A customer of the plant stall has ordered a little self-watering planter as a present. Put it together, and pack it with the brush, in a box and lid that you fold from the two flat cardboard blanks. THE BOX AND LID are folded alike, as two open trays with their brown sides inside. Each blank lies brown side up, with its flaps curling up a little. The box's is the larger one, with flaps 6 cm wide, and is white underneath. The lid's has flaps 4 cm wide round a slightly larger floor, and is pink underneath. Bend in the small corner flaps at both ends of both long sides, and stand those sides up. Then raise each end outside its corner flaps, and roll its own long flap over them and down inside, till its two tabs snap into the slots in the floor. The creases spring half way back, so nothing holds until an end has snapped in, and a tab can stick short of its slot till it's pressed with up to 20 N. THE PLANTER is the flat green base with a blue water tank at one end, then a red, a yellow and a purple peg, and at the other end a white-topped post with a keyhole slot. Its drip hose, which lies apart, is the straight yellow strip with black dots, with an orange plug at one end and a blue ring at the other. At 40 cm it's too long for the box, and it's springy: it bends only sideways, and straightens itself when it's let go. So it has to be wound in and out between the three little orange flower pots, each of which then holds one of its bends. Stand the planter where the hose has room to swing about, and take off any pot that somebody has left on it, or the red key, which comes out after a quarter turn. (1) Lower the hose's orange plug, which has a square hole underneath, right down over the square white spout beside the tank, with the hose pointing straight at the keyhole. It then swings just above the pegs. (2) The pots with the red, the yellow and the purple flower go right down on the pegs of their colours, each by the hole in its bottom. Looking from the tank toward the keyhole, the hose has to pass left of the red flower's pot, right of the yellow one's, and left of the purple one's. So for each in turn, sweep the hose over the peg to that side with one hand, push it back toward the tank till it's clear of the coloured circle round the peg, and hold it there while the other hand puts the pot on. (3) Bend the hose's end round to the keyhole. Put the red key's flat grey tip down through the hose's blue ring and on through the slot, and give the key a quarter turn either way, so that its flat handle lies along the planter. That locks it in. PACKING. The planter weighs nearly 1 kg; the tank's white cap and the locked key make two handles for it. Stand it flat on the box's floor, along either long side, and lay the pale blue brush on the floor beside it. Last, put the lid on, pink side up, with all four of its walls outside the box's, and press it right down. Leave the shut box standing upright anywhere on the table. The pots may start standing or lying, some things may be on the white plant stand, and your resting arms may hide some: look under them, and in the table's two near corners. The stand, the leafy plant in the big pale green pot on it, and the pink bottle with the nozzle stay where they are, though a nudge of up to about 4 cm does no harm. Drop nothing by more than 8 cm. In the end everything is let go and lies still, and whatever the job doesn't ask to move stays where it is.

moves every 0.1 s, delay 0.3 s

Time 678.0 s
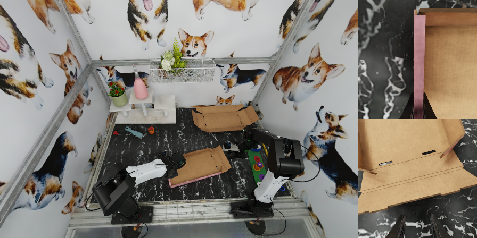C549 R580717361449586495495503600033 L485720333494597524596499528008

R475499501501504501500 L496504494497500502493
R478494501502506500500 L496504494497500502493
R481490502499511497500 L496504494497500502493
R483490502495515494500 L496504494497500502493
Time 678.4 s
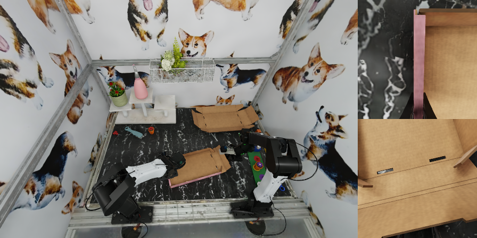C549 R574721358448585494493502600033 L485720333494597524596499528008

R486490504491521490500 L496504494497500502493
R489491505488525487500 L496504494497500502493
R492490507485528487500 L497504494497500502493
R495490508484530488500 L497504494498500502493
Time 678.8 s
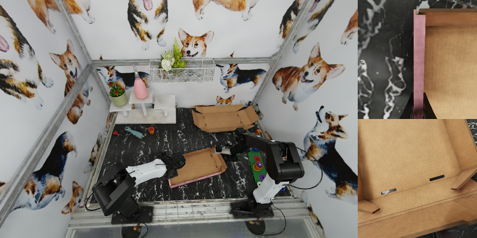C549 R568718357450587497500503600033 L485720333493597524596500528008

R497489508483532491500 L497504494498501502493
R498491506481532493500 L497504495498501501493
R497494503480532496500 L497504495
R496497501480532498500 L497505495497501502493
